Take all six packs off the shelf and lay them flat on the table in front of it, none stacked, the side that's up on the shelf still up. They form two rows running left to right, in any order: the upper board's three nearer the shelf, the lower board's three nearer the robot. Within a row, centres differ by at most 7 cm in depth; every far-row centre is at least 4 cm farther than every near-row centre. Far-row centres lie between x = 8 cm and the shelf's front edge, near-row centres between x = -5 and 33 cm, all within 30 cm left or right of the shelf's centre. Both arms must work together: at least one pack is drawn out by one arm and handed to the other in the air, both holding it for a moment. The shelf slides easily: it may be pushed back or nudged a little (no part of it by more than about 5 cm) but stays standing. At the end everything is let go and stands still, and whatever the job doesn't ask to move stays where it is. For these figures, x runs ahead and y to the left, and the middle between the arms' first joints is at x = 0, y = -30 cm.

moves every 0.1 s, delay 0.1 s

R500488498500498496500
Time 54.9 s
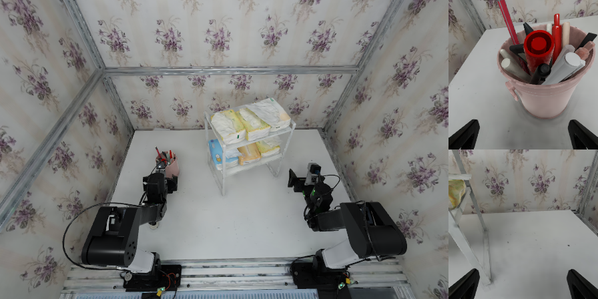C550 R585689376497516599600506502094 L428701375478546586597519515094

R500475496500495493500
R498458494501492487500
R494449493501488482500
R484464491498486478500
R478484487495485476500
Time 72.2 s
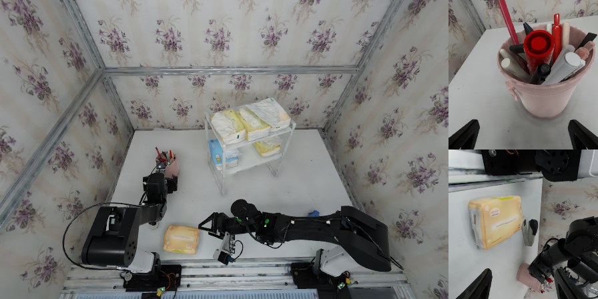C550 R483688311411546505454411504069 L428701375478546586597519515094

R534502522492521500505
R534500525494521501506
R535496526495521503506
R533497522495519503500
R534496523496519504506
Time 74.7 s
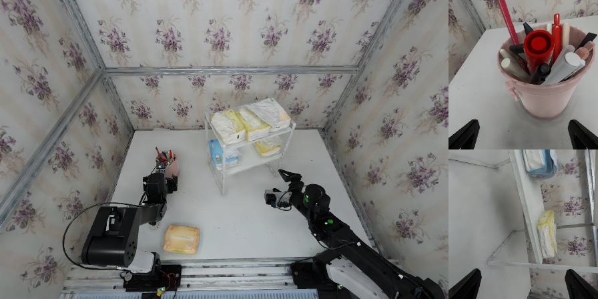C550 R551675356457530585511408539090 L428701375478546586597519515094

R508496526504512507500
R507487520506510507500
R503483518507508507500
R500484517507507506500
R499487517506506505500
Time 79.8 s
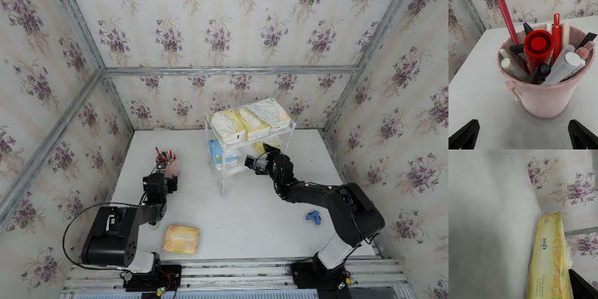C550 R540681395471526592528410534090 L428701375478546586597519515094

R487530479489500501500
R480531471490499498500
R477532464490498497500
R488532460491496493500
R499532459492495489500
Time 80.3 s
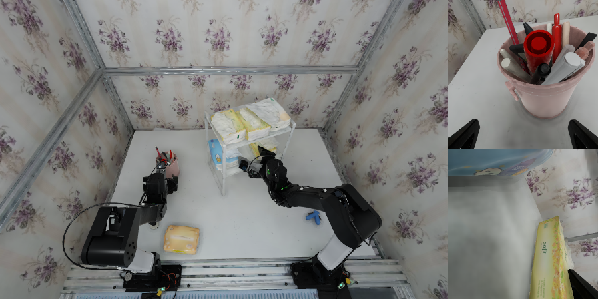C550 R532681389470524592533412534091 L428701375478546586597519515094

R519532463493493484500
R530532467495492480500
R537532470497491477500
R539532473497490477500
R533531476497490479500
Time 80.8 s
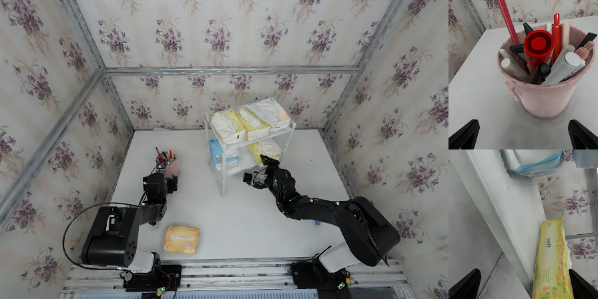C550 R538682378465525591519407533091 L428701375478546586597519515094

R526531478496491481500
R515530482494493486500
R509529486493495489500
R505512490494495488466
R505495492496495485466
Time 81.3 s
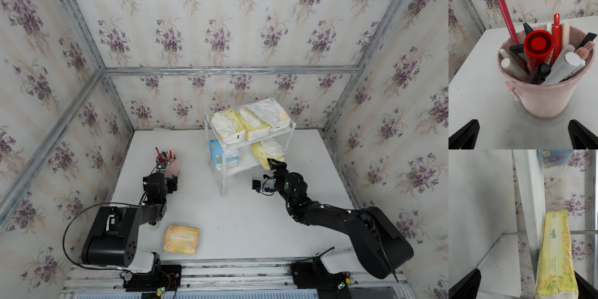C550 R545681375464524590506404528083 L428701375478546586597519515094

R503488500495494483466
R502485508496494482483
R503492508497495486460
R503503501496496490466
R503513495495497493481
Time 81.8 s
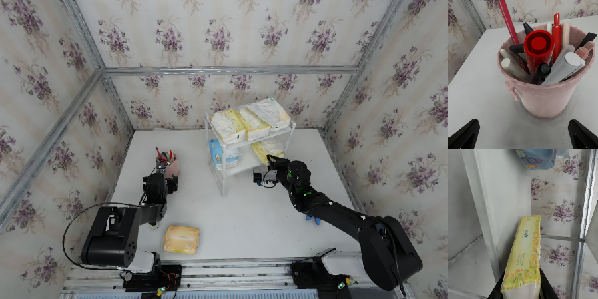C550 R545671379464527589492404525024 L428701375478546586597519515094

R503512494495498495487
R503512494495498496487
R503512494495498496487
R503507494495498496490
R503502494495498497490
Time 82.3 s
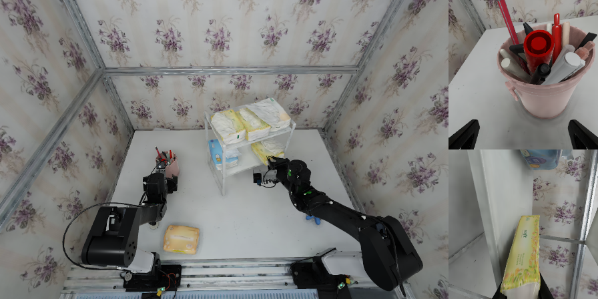C550 R545671379464528589490404526021 L428701375478546586597519515094

R503503494496498497490
R503504494496498497490
R502504495497498498490
R502505496497498498490
R503505496497498498490
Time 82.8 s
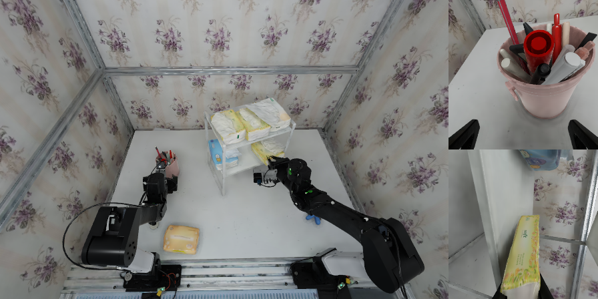C550 R545671379464529589489404527021 L428701375478546586597519515094

R503505496498498498490
R502505496498498498490
R502505495498499498490
R502505495498499498490
R503505496498499498490
R503505496498499498490
R503505496498499498490
R502505496498499498490
R503505496498499498490
R503505496497499498490
R503505496497499498490
R502505496498499498490
R502505495498499498490
R503505495498499498490
R503506496498499498490
R503506496498499498490
R503506495497499498490
R503506495497499498490
R503506495497499498490
R503506495498499498490
R507499486498499498490
R511494476498499498490
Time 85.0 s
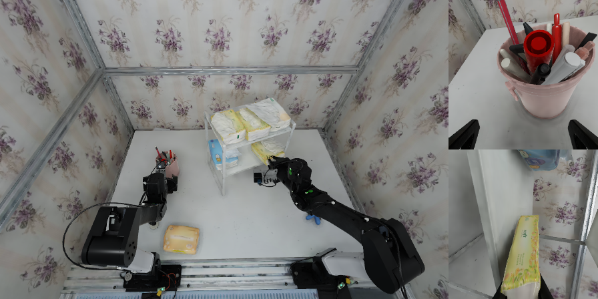C550 R545670378464530588489405528021 L428701375478546586597519515094

R514488465498498498490
R516486460499497498490
R514491464498496498490
R507496463497492497490
R501499461495488497490
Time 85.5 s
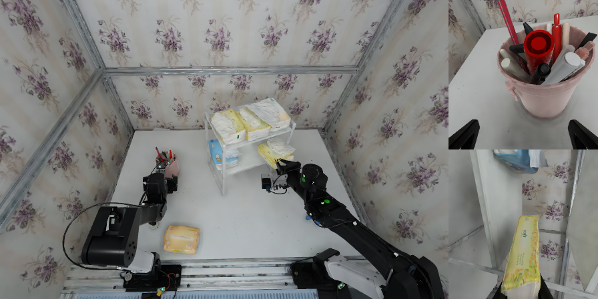C550 R550660366462526589490404524021 L428701375478546586597519515094

R497500461495486496490
R489511461495483496490
R481522463494481495490
R478527467494481495490
R475532466494479495490
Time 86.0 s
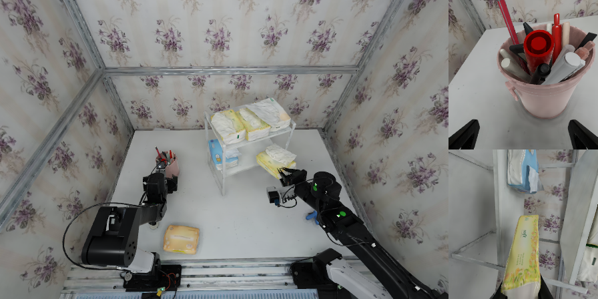C550 R548658353449530581484404525020 L428701375478546586597519515094

R474531464495478495490
R475527466497480496490
R474525465497479496490
R474525464498479496490
R477524467498480496490
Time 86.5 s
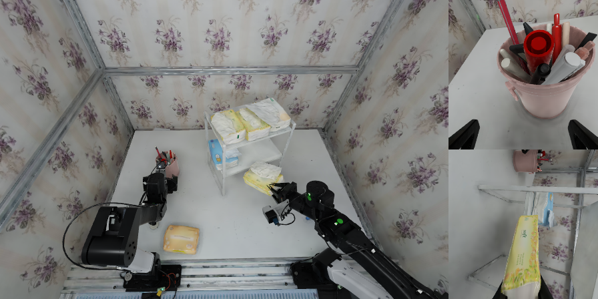C550 R539668342433537565474407526020 L428701375478546586597519515094

R476525466498480496490
R475525466498480496490
R474524466498480496490
R473524467499480496490
R471522468499480497490
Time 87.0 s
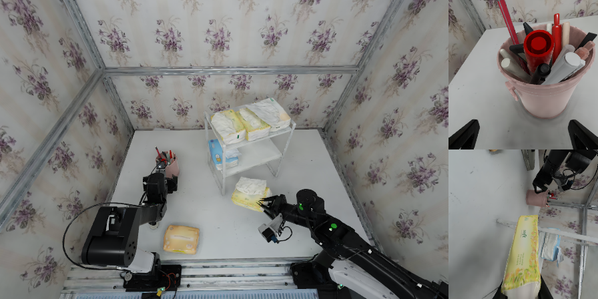C550 R529675329422542546464409521020 L428701375478546586597519515094

R471522469500481497490
R470521470500481498490
R469519471501481498490
R467516471502481499490
R477510479502486501490
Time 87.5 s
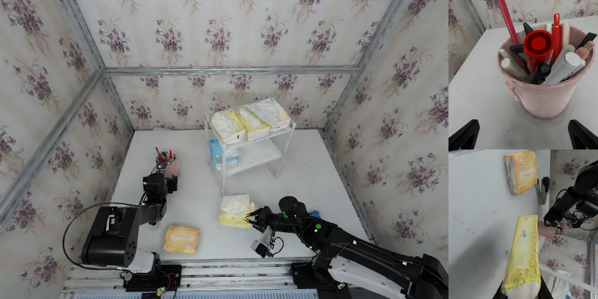C550 R517685317417550524453413515020 L428701375478546586597519515094

R477509480502487501490
R475510479502486501490
R472515476502485499490
R478522482502488499490
R483523490503491501490
